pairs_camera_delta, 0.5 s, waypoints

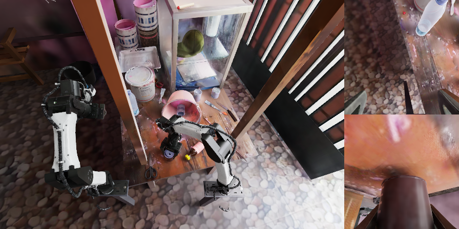R -17 230 951, -18 84 52, 91 34 -23, 59. L -371 -11 805, 1 9 100, 100 4 -2, 93. Camera 973, 2 -56 -83

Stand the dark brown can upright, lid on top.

R: position x=-7 y=+6 z=-4 rotation rx=-3.6 ry=-1.2 rz=+1.6 grip=-42 | L: position x=+0 y=+0 z=+0 grip=+1
